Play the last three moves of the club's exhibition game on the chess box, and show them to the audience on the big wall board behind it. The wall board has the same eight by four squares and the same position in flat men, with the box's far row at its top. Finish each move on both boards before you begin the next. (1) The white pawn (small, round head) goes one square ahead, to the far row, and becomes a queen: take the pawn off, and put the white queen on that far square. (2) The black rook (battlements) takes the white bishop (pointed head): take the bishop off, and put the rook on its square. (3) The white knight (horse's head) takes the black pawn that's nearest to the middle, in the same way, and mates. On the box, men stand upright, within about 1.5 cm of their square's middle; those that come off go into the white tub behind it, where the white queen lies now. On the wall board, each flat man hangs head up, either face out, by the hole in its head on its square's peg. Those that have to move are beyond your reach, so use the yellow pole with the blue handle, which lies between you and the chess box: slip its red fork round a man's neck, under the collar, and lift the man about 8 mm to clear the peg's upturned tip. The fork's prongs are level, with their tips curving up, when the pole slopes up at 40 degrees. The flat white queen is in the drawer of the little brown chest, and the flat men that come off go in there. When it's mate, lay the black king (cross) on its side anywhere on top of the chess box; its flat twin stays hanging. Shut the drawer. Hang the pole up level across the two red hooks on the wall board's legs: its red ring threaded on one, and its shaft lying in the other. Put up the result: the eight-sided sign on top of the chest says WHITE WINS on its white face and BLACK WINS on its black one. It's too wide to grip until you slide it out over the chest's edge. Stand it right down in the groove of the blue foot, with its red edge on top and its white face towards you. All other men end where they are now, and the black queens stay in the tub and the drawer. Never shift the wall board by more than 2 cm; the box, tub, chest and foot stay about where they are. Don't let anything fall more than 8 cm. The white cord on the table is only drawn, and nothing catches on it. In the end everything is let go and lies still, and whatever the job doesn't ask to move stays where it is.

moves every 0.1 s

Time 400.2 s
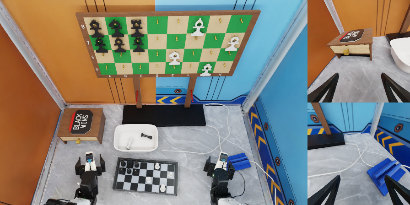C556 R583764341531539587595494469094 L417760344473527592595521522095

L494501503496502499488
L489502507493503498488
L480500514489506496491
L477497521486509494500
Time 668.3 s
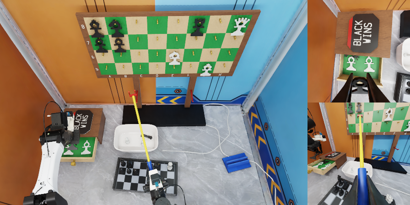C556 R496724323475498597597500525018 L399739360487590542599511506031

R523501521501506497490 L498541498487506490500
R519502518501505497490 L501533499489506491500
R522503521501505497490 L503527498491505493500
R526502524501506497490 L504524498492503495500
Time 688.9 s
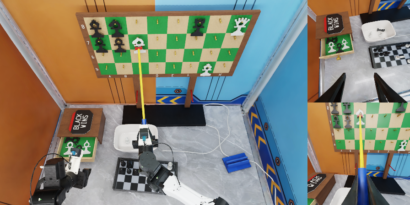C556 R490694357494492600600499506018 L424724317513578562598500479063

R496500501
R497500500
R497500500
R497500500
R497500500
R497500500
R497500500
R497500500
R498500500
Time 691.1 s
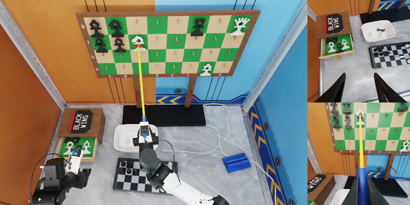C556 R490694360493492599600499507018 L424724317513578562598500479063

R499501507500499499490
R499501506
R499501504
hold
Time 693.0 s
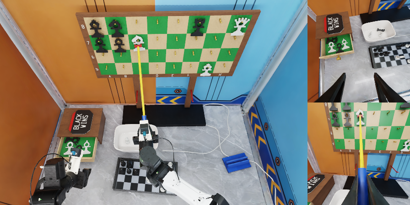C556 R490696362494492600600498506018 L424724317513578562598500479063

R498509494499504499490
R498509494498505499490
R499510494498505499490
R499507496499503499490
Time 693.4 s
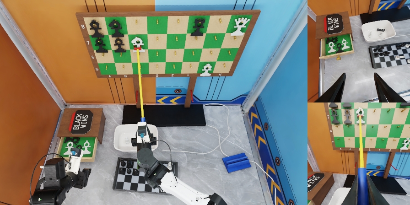C556 R488698360495494600600497504018 L424724317513578562598500479063

R498505497
R499503497
R500502497
R500501497
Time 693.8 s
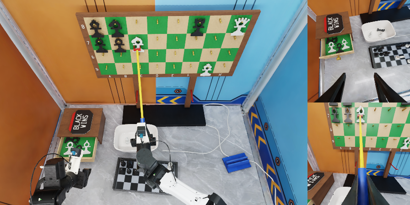C556 R488699360496494600600497504018 L424724317513578562598500479063

R500501497
R501501497
R501501497
R501501497
R501500497
R500501497
R500500498
hold
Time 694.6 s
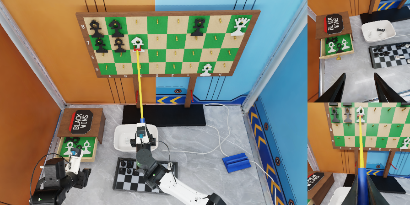C556 R488699360496494600600497504018 L424724317513578562598500479064

hold
hold
hold
hold
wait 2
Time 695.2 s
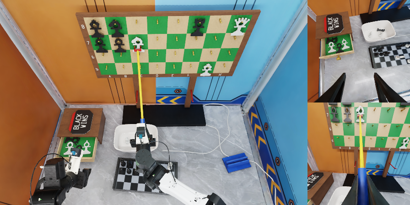C556 R488699360497494600600496503018 L424724317513578562598500479064

hold
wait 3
R500500496500501501490
R500500492500503501490
R498499489500503501490
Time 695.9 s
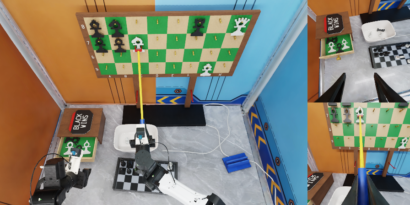C556 R487699359498494600600497501018 L424724317513578562598500479064

R497499488500503501490
R497499488499503501490
R498500488499504501490
R498499487499504501490
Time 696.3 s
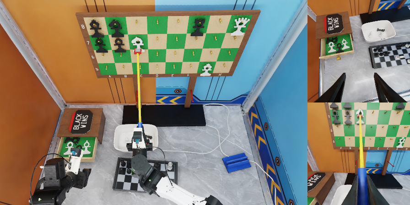C556 R485698354501494600600498499018 L424724317513578562598500479064

R498500486499504501490
R498500491499502500490 L504503504500503503500
R499500496500500500490 L509506508500506505500
R504501489500501500490 L520511511499512508495
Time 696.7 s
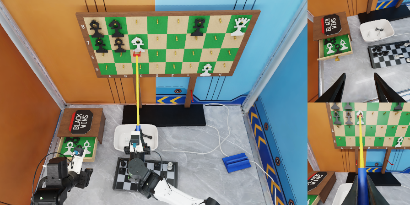C556 R484698351502494600600499498018 L427725318515578561597501475063

R509503479 L527515513498516511495
R522505473 L530513513499518512493
R536503472500499500490 L529509515500518512500
R539492480 L519503513502513510500
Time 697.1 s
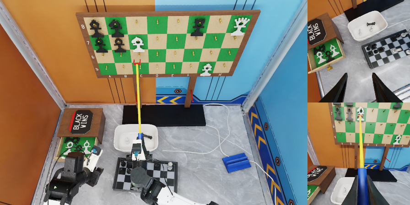C556 R487703344501496600600495499018 L438730321520582554589508456055

R543486484503500504490 L517502512503512509500
R545488488503500504490 L517503511503512509500
R551499490 L521507511501513509500
R537500494 L514505510501510507500
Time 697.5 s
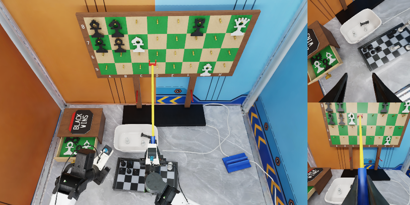C556 R501700340503494600600498496018 L445732323521583551582514444055

R534500493500497500490 L513505509501510508495
R535502491500496500490 L515505509502511508495
R543508489499496498490 L521507510501514509492
R533505492499497499490 L515506508501510507494
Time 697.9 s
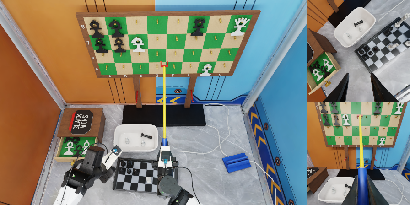C556 R513700337503493600600499497018 L451735325522585547573518434047

R531505492499496500490 L514506508501510507500
R532509492498495499490 L516505508501511507500
R541515490497495498490 L521507510501514508500
R531511492498497499490 L515506508501510507500
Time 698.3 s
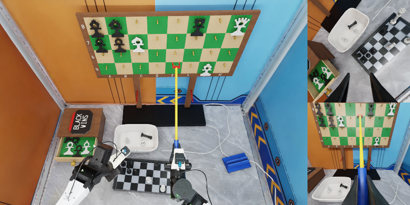C556 R525699335503492600600499497018 L457738327523587544564521426046

R528510491498496500490 L514508508501511507500
R529514491497495499490 L515507508501512507500
R538518490496495498490 L521509510501515508500
R544515489497496499490 L523511509501516509500
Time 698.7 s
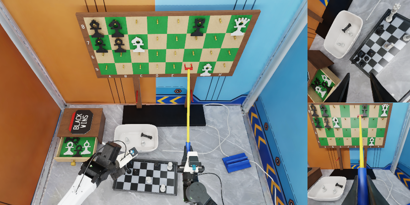C556 R536699332503491600600500497018 L464741328523588541552524418046

R541514488497495500490 L523512508501516509500
R537518488496493499490 L522511509501516509500
R535522489495493498490 L521511508500515509495
R534523490495492498490 L519512506499515510495
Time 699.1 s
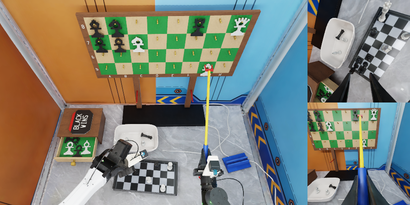C556 R553698328504488599600501496018 L472744331523590537537527411042

R532524490494492499490 L517514504498515510491
R531524490494491499490 L510519501496512510494
R526524491494491500490 L503522499495508509500
R519525492493490500490 L498522497495504508500
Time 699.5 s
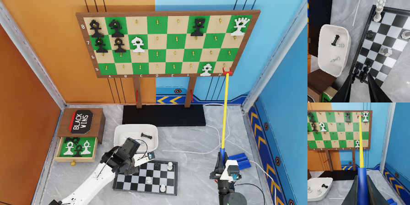C556 R568698325505487599600501495018 L477749332521592532525527407035

R510525494493489501490 L496518497495503507500
R505524496493490502490 L496514495495502505500
R503523496494491502490 L495511493496502504500
R503521496495492502490 L495509492496501503500
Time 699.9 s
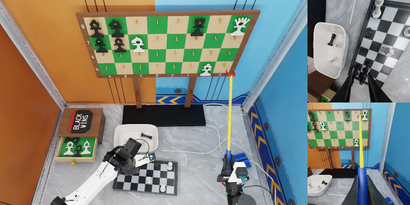C556 R573700323501489599600500499018 L477751332519593530523526406035

R503518495496493502490 L495509491496501503500
R502517496496494503490 L495510490495501503500
R498513497496494503490 L495510490495501503500
R495510498497495503490 L495510490495501503500
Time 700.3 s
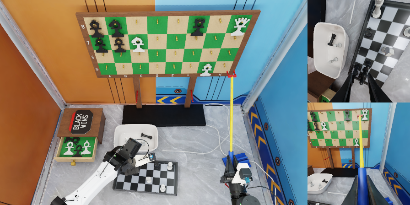C556 R575700323498489599600500502018 L477751332519593530523526406035

R495507498497496502490 L495509490495501503500
R496505498498497502490 L495510490495502503500
R497505498498498502490 L496509491496501503500
R498504498498498502490 L497508492496501502500
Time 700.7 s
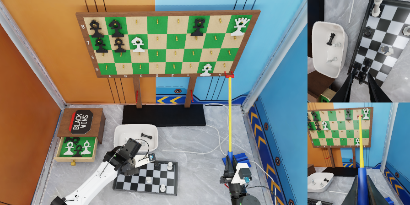C556 R574701323497490599600500503018 L477752332519594529523525406035

R498504498498498502490 L497508492496501502500
R499504498499498502490 L496508493497501502500
R498503498499498502490 L496508493497501502500
R498503498 L497508493497501502500
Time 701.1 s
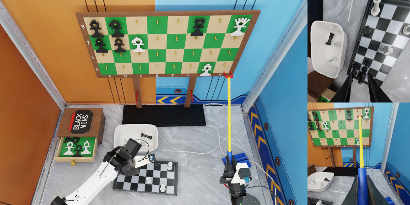C556 R574701323496490599600500504018 L476752331518594529523525406035

R499503498 L497507494497501502500
R499503498 L497506495497501502500
R499503498 L497506494497501502500
R499503498 L497506494497501502500
R499503498 L497506495497501502500
R499503498 L497506495497501502500
R499503498 L497506495497501502500
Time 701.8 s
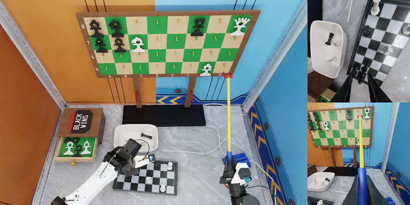C556 R574701323496490599600501505018 L476752331518594529522524406035

R500503498 L497506495497501502500
R500503499 L498506495497501502500
R500504500 L498505495
R500504500 L499505496
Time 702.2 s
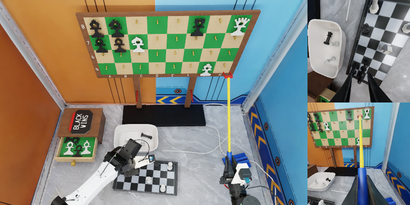C556 R574701323495490599600502505018 L476753330517595527522523405035

R500503500 L499504497
R500504500 L499503498
R500504500 L499503498
R500504500 L499503498
R500504500 L500503498
R500503500 L500503498
R500504500 L500503498
R500503500 L500502498
R500503500 L500502498
R500503500 L500502498
R500503500 L500502498
R500503500 L500502498
R500503499 L500502498
R500503500 L500502499
R500502500 L500502499
R500503500
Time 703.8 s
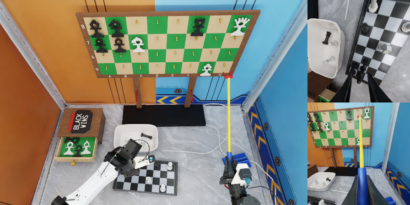C556 R574701322495490599600502505018 L476753330517595526521523405035

R500503500
R500503500
R500503500 L500510499498500501500
R500503500 L500518498496500503500
R501503500 L500525498494500504500
R501503501 L501524498494500504500
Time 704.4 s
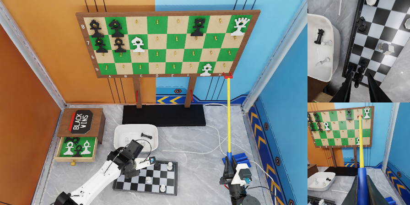C556 R574701322495490599600502505018 L476759329514597521520518404035

R500502501 L500516499497499502500
R501502501 L500512500498499501500
L500509501498499501500
L501509502
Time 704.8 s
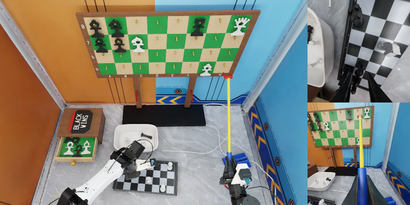C556 R574701322495490599600502505018 L475764328511598517519515403035

L501507503499499501500
L501505503
L501506503499499500500
L501507503499499501500
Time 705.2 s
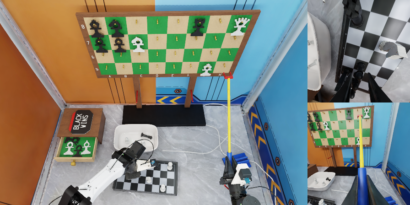C556 R574701322495491599600502505018 L475767328509598515519513403035

L501508502
L501505503
L501501504
L501500503
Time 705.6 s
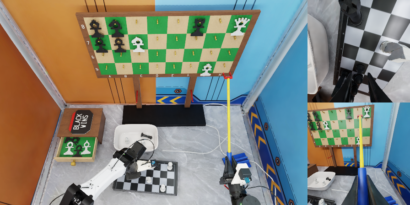C556 R574702322495491599600502505018 L475768328509599514519512403035

L501500503
L500500502
L500500503
L500500503
L501499503
L501499503
L501499503
L500499503
L501499503
L501499503
L500499503
L501499503500499500495
L500499503500499500495
L501499503500499500494
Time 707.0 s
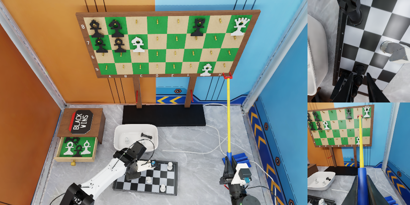C556 R574702322495491599600502505018 L475769327508599513519511402030

L501497503501499500494
L501496503501499499494
L501496503501499499494
L501496503501499499494
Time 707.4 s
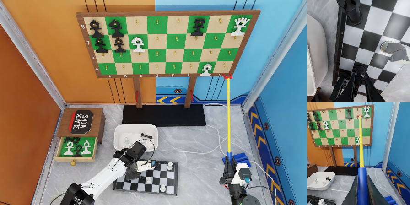C556 R574702323495491599600502505018 L475769327508599513519511402021

L501496503501499499494
L501496503501499499494
L501496503501499499494
L501496503501499499494
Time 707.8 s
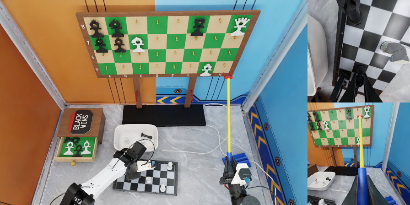C556 R574702322495491599600502505018 L475769327508599513519511402016

L501496503501499499495
L501496503501499499495
L501497502501500500507
hold
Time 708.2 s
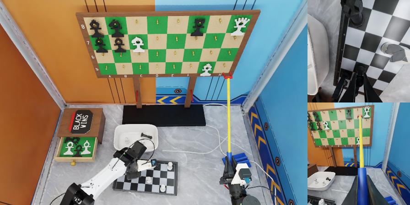C556 R574702322495491599600502505018 L476769328509599514519512403016

L498491498502500499500
L496484495504500498500
L496471497507500496500
L497460498510500494500
